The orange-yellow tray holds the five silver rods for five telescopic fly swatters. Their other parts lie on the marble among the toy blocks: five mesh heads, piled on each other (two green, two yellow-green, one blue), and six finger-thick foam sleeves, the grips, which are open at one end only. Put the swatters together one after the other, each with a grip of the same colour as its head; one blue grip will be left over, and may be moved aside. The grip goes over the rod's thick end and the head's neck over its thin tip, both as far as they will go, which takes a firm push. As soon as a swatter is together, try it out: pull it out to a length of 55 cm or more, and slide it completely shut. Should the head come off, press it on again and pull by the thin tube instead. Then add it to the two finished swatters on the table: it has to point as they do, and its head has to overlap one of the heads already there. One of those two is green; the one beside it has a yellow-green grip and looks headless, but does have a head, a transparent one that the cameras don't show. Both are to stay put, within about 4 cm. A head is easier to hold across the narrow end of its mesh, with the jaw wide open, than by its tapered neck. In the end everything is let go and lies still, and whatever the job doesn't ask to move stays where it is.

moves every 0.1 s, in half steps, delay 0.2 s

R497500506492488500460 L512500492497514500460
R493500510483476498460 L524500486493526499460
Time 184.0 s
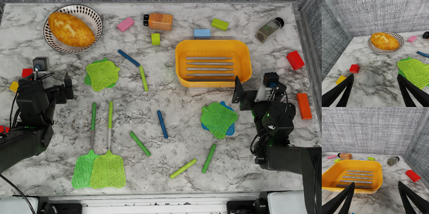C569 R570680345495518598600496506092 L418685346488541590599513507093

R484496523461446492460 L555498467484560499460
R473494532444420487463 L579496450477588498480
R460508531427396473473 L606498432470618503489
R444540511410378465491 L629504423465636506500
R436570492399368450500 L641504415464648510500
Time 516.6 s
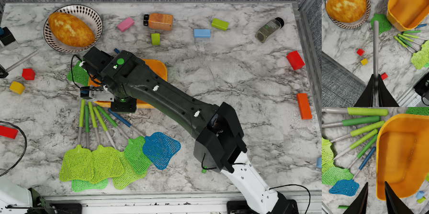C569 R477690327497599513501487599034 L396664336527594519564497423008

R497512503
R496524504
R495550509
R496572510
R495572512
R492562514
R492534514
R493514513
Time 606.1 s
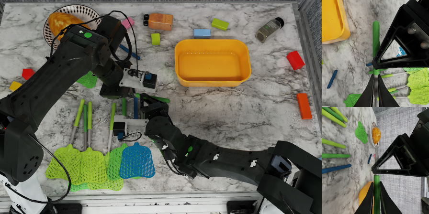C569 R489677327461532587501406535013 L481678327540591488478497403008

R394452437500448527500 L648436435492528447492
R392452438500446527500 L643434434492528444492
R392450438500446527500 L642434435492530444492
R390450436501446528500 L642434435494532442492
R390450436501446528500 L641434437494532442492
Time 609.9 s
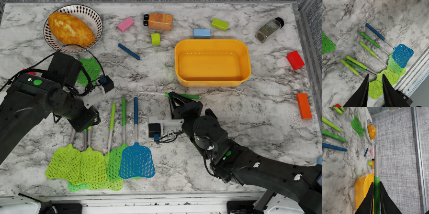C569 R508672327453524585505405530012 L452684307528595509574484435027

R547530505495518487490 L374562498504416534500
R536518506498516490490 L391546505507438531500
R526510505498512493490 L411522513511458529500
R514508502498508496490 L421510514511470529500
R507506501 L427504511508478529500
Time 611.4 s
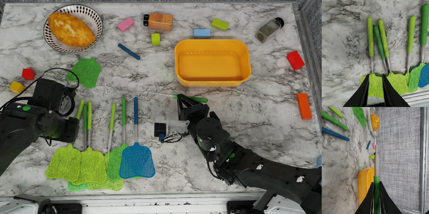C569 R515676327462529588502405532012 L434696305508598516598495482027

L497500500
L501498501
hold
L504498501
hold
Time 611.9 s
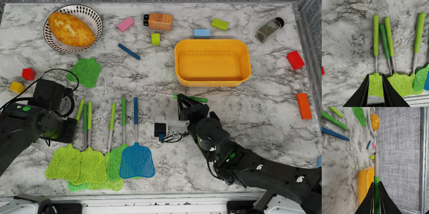C569 R515676327462529588503405532012 L432697305504599516599499483027

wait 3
L503510506
L505522507
L505542513500498497500
L506564514
L506564514
L505554515
L506536517
L505526515
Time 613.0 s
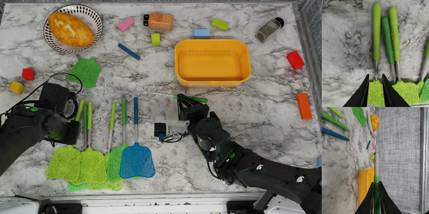C569 R515676327462529588503405532012 L432706305504599514599498484027

L505520510
L505514507
L503512503
L503512500
L503512500
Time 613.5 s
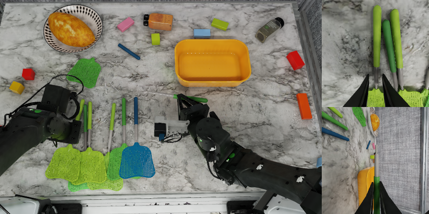C569 R515676327462529588503405532012 L432708307504598517599498484027

L501512499
L501510499
L501506499
hold
hold
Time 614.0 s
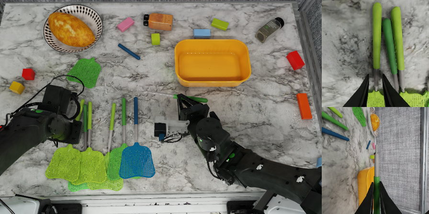C569 R515676327462529588503405532012 L432709307505599516599498484027

hold
hold
hold
L501500499497500500473
L500500500497500500473
L500500500500500500489
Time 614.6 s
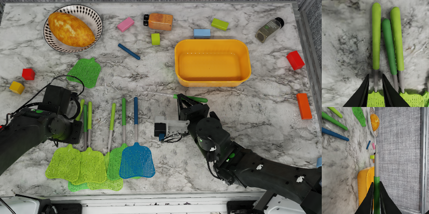C569 R515676327462528588503405532012 L433709307505599516599498484011

L500500500500500500492
L500500500500500500492
L500500500500500500492
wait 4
L500494500
L500488500
L500478500
L501466501500498500492
L509464503500486500492
L516466506503474500492
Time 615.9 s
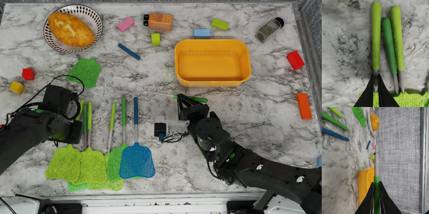C569 R515676327462528588503405532012 L433709306505599515599498484008

L517478508506470500492
L513488509506468500492
L505498510507476501492
L500504511506484503492
L498508511506490503492
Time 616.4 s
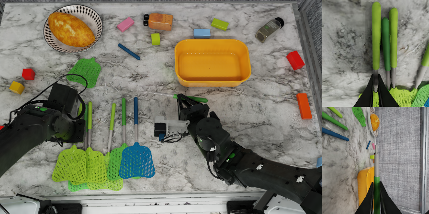C569 R515676327462528588503405532012 L436707305504599514600496497008

L495512509506494503492
L496508507506496503492
L496502507504498504492
L496500507504498504492
L496500507504498504492
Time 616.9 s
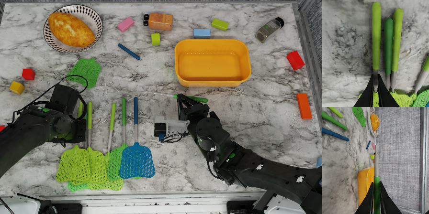C569 R515676327462528588503405532012 L436708306504599515600496501008

L496500507504498504492
L496500507504498504492
L496498507
L497498503
hold
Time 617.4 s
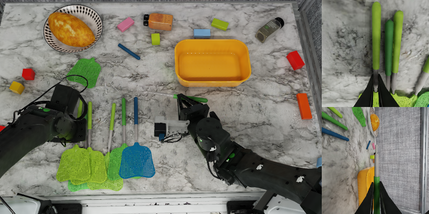C569 R515676327462528588503405532012 L436709307503599516600497501008

hold
hold
hold
L500498500500500500514
L500498500501500499514
L500498500501500499512
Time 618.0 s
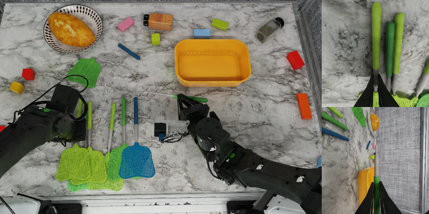C569 R515676327462528588503405532012 L435709307502599516600498502010

hold
hold
hold
hold
hold
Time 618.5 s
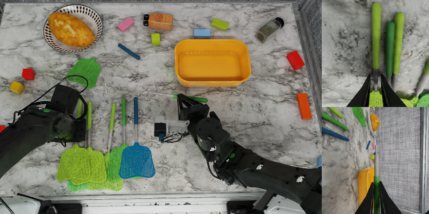C569 R515676327462528588503405532012 L435708307502599517600498502021

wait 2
L501492499
L501482499
L501466499
L501452499
L503450503
L501454501
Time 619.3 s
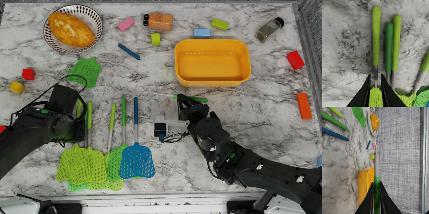C569 R515676327462528588503405532012 L435705306502598518600497502021

L499470516494512500500
L500480533493524502500
L503482579496556502500
L501484613496580502500
L504484640496602502500
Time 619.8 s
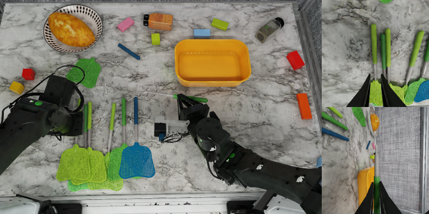C569 R515676327462528588503405532012 L436698312504598518600498493021

L507482648497616500500
L509488640497616500500
L509496628494612500500
L508514609492588500500
L508528595490566499500
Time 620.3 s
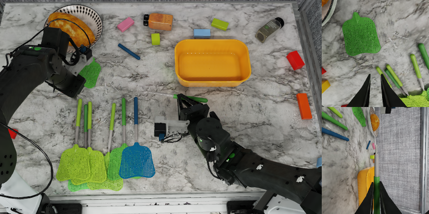C569 R515676327462528588503405532012 L435695346512598515579500438021

L506536558489542498500
L504532534489526498500
L503522508489516498500
L501514501491510497500
L501512496493506496500
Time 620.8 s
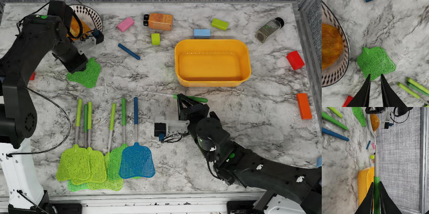C569 R515676327462528588503405532012 L436698362514598511559501419021

L503512494493504496500
L503512497493504496500
L503512497493502496500
L501512499494502497500
L501510496
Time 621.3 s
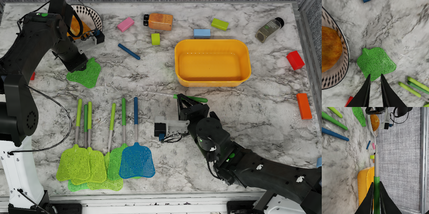C569 R515676327462528588503405532012 L436698362514599509557499418021

L501504499
hold
hold
hold
hold
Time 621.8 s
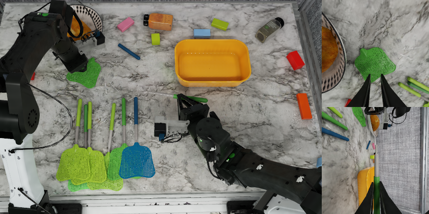C569 R515676327462528588503405532012 L437700361515599507557497418021

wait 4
L497510500
L494520500
L492538500
L487554496
L488558495
L493550499
L497534503
L500526503
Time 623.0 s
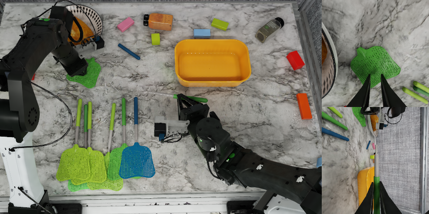C569 R515676327462528588503405532012 L435707360515599505557496418021

L500518500
L498516496
L507514493
L512514490
L529514483
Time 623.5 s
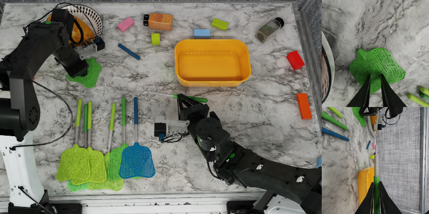C569 R515676327462528588503405532012 L435708362515599507557497418021

L542514479
L560514474
L574514468
L577514465
L569514461494498497500
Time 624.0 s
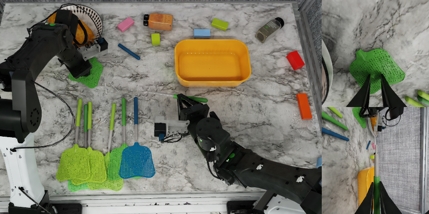C569 R515676327462528588503405532012 L440708361514598510557500418021

L555514464494496497500
L543514466493496499500
L530514471493496499500
L520514472493498499500
L515514473493498499500
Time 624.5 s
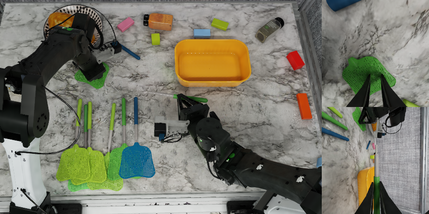C569 R515676327462528588503405532012 L449708359515598510557500418021

L513514474493498499500
L513514474493498499500
L512514473493498499500
L513514474493500499500
L510512477492500500500
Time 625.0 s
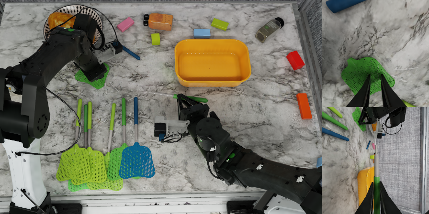C569 R515676327462528588503405532012 L449708359515598511558501418021

L506512479492502500500
L505512480492502500500
L502512480492502500500
L501512482492500500500
L501512482492500500500
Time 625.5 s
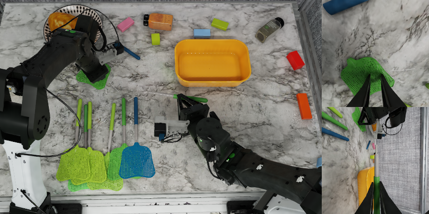C569 R515676327462528588503405532012 L451708358515598511558500418021

L501512482492500500500
L499512483492502500500
L499512483492502500500
L499512483492502500500
L499512483492502500500
L499512483492502500500
L499512483492502500500
L505512480492502500500
L509512478492502500500
L520512472492502500500
L530512468492502500500
L535512465492500500500
L534512466494500500500
L526512472
L518510481
L509510487
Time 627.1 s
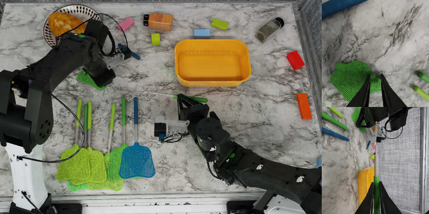C569 R515676327462528588503405532012 L457709353515598510557500418021

L504510490
L501510490
L501510490
L501510490
L500510492
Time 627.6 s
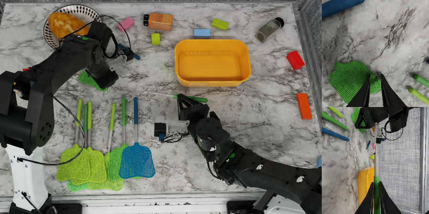C569 R515676327462528588503405532012 L458709353515598510558499418021

L501510490
L501510490
L500510492
L501510490
L500510492
L500510492
L501510490
L501500493494500500479
L500490494494500500479
L490472499494500500492
L476456514
L449456537
L427458561508500500500
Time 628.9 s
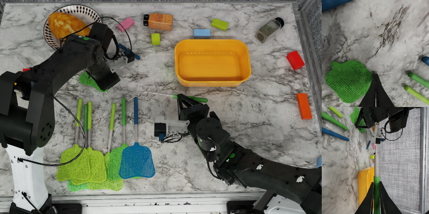C569 R515676327462528588503405532012 L459708349515599504557494418000

L415470565510500501500
L408478564510500501500
L410478564510504501500
L418476565513506501500
L438474555513506501500
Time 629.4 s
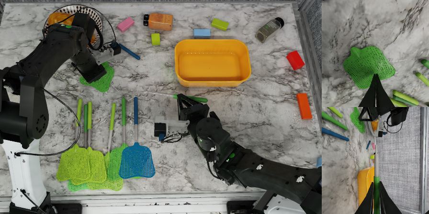C569 R515676327462528588503405532012 L446706356516599502559492420000

L444476549513506501500
L449476546511506502500
L455476546513504501500
L463484540513504501500
L470492532511502502500
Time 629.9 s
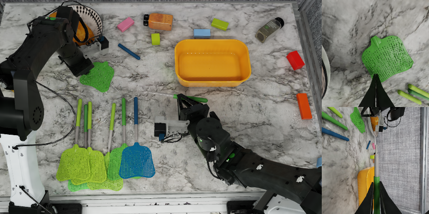C569 R515676327462528588503405532012 L438706361516599502558492419000

L479498532511502502500
L481502532513502501500
L480504533514502502500
L480504533514502502500
L480504533514502502500
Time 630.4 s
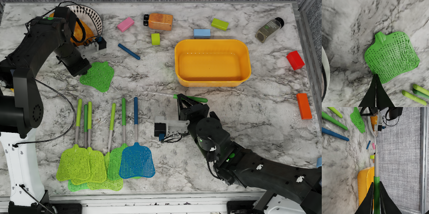C569 R515676327462528588503405532012 L436708361516599501558491419000

L480508533514500502500
L480510530511500502500
L480510530511500502500
L480508530511500502500
L480510530511500502500
L480510530511500502500
L480510530511500502500
L480510530511500502500
L480510530511500502500
L480510530511500502500
L480510530511500502500
L480510530511500502500
L481508529511500502500
L481508526510500504500
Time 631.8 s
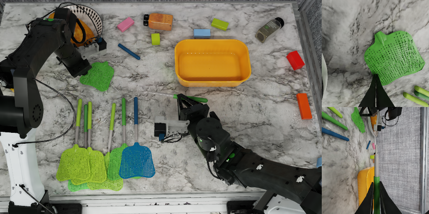C569 R515676327462528588503405532012 L436709361517599502557492418000

L481510523509500505500
L482510522509500505500
L484510518507500504500
L486508515504500504500
L488508510503500506500
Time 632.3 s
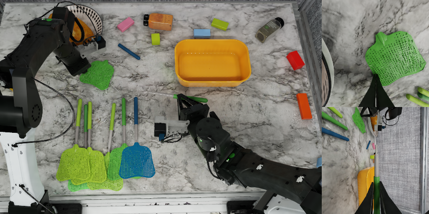C569 R515676327462528588503405532012 L436709363518598505557494418000

L489508506
L489508506
L489508506
L489508506
L489508506
L489508506
L489508506
L489508506
L489508506
L489508506
L494496503
L500482500
L489482503
L479482505
L475482504
L477482504
L482482499
L490486499
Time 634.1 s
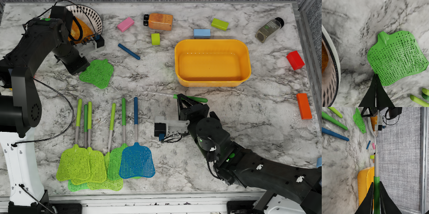C569 R515676327462528588503405532012 L434709364517598507557496418000

L496490496
L497494497
L497500497
L497504497
L497506497
L497506497
L496506496
L496506496
L496506496
L496506496
L496506496
L497506494
L496506496
L496506496
L496506496
L496506496
L496506496
L496506496
L501506493
L505506491
L515506487
L525506482
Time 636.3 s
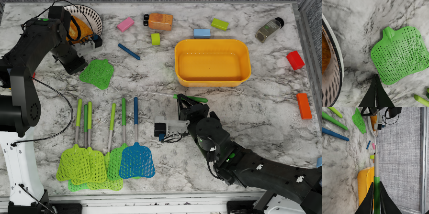C569 R515676327462528588503405532012 L433709365516598507557497418000

L529506478
L539506473
L547504467494498500500
L557504462491500497500
L558504461490500493500
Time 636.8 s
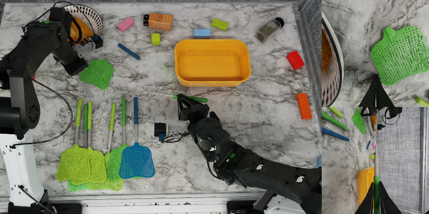C569 R515676327462528588503405532012 L433709365513599511558502418000

L554504460488502492500
L545504460487500493500
L540504460486500492500
L537496460486502492500
L535488462486502492500
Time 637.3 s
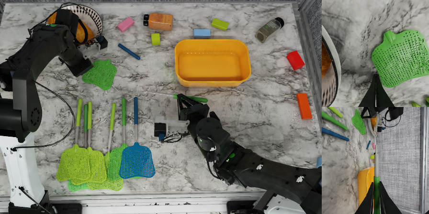C569 R515676327462528588503405532012 L436709365512598514558505419000

L533470462486502492500
L531452463486502492500
L530444465486502492500
L526436472488502492500
L521438484495500493500
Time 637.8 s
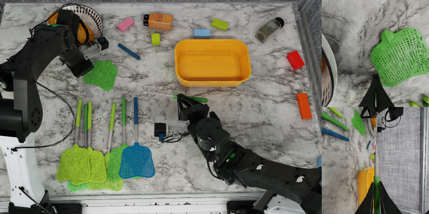C569 R515676327462528588503405532012 L438709362512599510558501418000

L519446488497500494500
L519452488497500494500
L519452491498500493500
L520452494501500493500
L518454495501500493500
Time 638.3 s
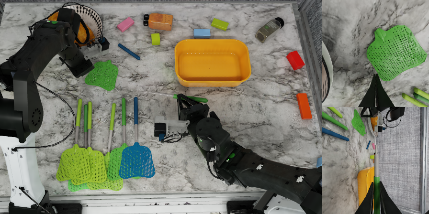C569 R515676327462528588503405532012 L438707361512599507557499418000

L517458497
L513460498
L507468498
L503474500
L500482503
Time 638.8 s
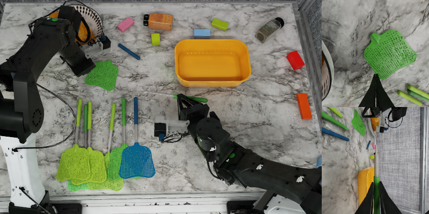C569 R515676327462528588503405532012 L440704360515599505557496418000

L499494504
hold
L499504501
L499504501
L499504501
L499504501
L499504501
L499504501
L499504501
L499504499
L499504499
L509502505500488500540
L523500510500478500540
L550494525503454497540
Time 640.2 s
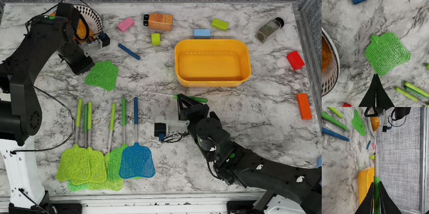C569 R515676327462528588503405532012 L441701360516598507558497419014

L572488540506432497540
L581492548506418497540
L577504549504410496527
L541526538501420499511
L510542528497434500500
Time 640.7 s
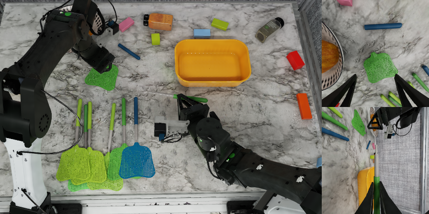C569 R515676327462528588503405532012 L456695366515597518582498442087

L487544520497454503500
L477540519499470504500
L479530516502482504500
L482526513502490504500
L482528511499492504500
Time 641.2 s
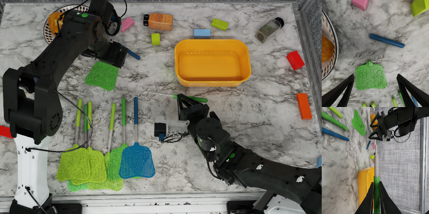C569 R515676327462528588503405532012 L459698368512597520594496465091

L483528506499494504500
L483528506497494506500
L485528505497496506500
L486528503496496504500
L490520502
